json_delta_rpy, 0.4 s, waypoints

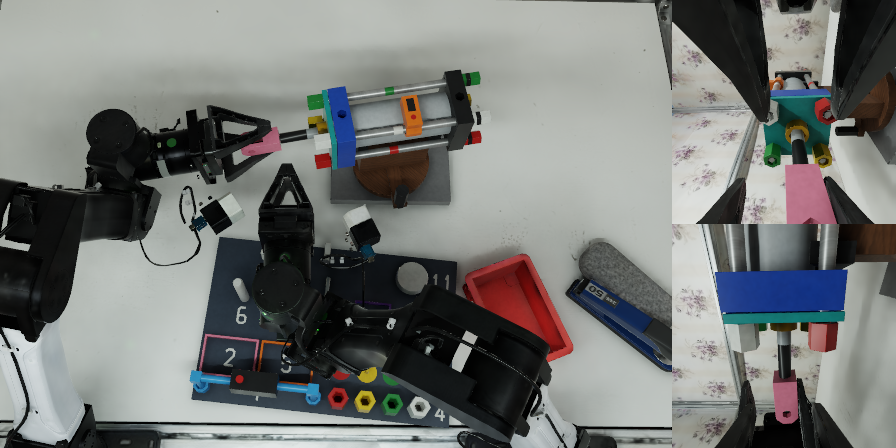R 341 35 153, 100 1 0, 0 1 -100, 38. L 396 69 165, 17 -98 5, 4 -4 -100, 52. Camera -23 -23 990, 34 0 -94, 1 -100 1

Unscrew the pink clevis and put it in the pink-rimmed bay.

{"right": {"position": {"x": -0.1, "y": 0.3, "z": 0.1}, "rotation": {"roll": 0.0, "pitch": 0.1, "yaw": -0.2}, "grip": 0.41}, "left": {"position": {"x": 3.3, "y": 0.6, "z": -12.6}, "rotation": {"roll": 0.5, "pitch": 1.8, "yaw": 0.6}, "grip": 0.53}}
